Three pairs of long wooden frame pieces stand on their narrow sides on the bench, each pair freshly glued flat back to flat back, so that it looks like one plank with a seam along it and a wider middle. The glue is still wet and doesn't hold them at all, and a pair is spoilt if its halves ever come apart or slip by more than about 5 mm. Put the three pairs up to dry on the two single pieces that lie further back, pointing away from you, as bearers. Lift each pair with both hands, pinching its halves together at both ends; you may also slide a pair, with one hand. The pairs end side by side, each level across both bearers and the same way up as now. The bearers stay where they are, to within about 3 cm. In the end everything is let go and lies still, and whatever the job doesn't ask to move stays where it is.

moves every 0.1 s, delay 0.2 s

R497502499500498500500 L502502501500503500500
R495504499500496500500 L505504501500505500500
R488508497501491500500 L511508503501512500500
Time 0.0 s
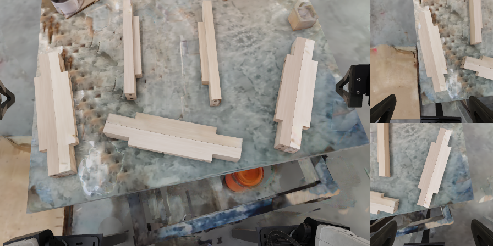C568 R586605312500588547600500501094 L414606304499589545600500504094

R481511496503486500500 L517512505502519500500
R473511496505481501500 L523512507504525499500
R470508496507479502500 L526510508506528499500
R468507498507478502500 L528508508508530499500
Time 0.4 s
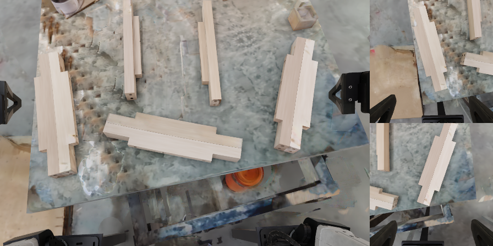C568 R583611310496590544600499509094 L416611305504591542600499493094

R468508499507477502500 L529507508509530499500
R468509499507477503500 L529507508509531498500
R468510499507477503500 L529507508509531498500
R467510498507477504500 L530508508509531497500
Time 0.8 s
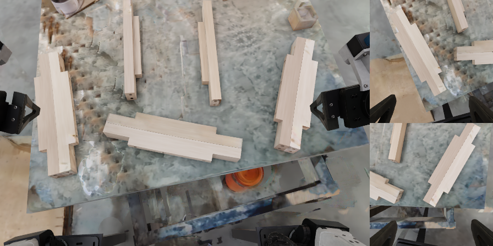C568 R576616308488589544596500527094 L422616306514590541596498471094

R466509498507477504500 L530510508508531497500
R467510498507477504495 L530512507507531496495
R467510497507477504495 L530513508506531496495
R467511497507477505495 L530517508505531496500
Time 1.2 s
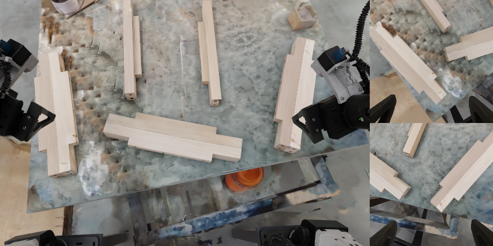C568 R568622307478588542589500545093 L429620307526588540585499447093

R467511497507477505500 L530519508504532495500
R466511497507477506500 L530519507504531495500
R466512496507477506500 L530519506504531495500
R466512496506477506500 L531520505504531494500
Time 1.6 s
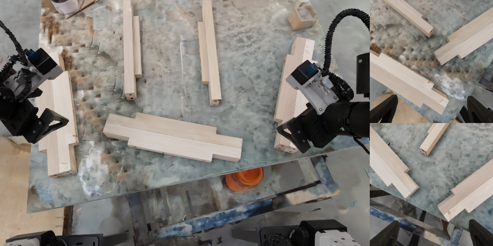C568 R560628305469587537578501562088 L436626309537587533568499426090

R466513495506476506500 L530520504504531494500
R466514496506476506500 L530522504503531493500
R466517495505477506500 L530523503502531493500
R466520495504477507500 L530524502502530493495
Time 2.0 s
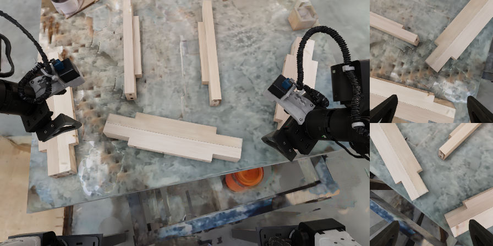C568 R552635303460586532564501577088 L443632312547585523545499411090

R466522496503477507500 L530524501502530493495
R466525496503477507495 L529525501502530493500
R466527496503477507495 L529527500501530492500
R469528495503479507500 L526527501501527492500
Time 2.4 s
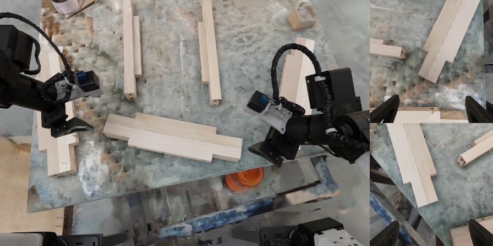C568 R543644301452585522544502590087 L450643313554584507516499401085

R474525497503483507500 L523523502502523492500
R478519498503486507500 L520516502503518493500
R481514499503489507500 L517512502503515493500
R484507499503491506500 L514506501502511494500
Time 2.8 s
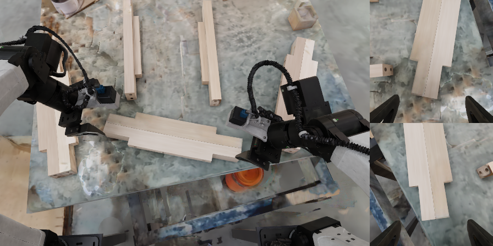C568 R538654300448584515530502595084 L455652314556583494495497400085

R487506498502493506500 L512506500500508494500
R489505497501494505500 L510505499500506494500
R490506496499495505500 L510506498499505494500
R490507495499495504500 L510507497498504495500
